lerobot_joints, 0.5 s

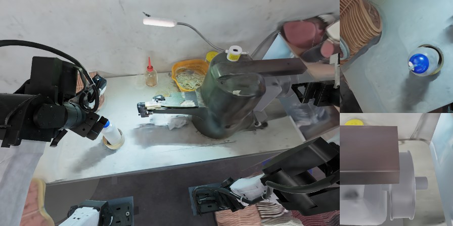R joints -65 91 95 -60 -47 -48, 268 -502 305, 83 -3 -56, -3 -100 1, 92. L joints -12 70 86 -78 -11 28, 263 198 281, 49 10 -86, -50 -78 -38, 92. Camera 3 -3 699, 49 -9 -87, -14 -99 3
{"right_j1.pos": -65.3, "right_j2.pos": 91.0, "right_j3.pos": 95.2, "right_j4.pos": -60.4, "right_j5.pos": -47.4, "right_j6.pos": -47.8, "right_grip.pos": 100, "left_j1.pos": -12.2, "left_j2.pos": 70.4, "left_j3.pos": 86.1, "left_j4.pos": -78.1, "left_j5.pos": -11.1, "left_j6.pos": 28.3, "left_grip.pos": 100}

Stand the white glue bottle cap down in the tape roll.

{"right_j1.pos": -65.3, "right_j2.pos": 91.0, "right_j3.pos": 95.2, "right_j4.pos": -60.4, "right_j5.pos": -47.4, "right_j6.pos": -47.8, "right_grip.pos": 100, "left_j1.pos": -27.0, "left_j2.pos": 67.6, "left_j3.pos": 78.5, "left_j4.pos": -74.8, "left_j5.pos": -26.0, "left_j6.pos": 40.5, "left_grip.pos": 100}
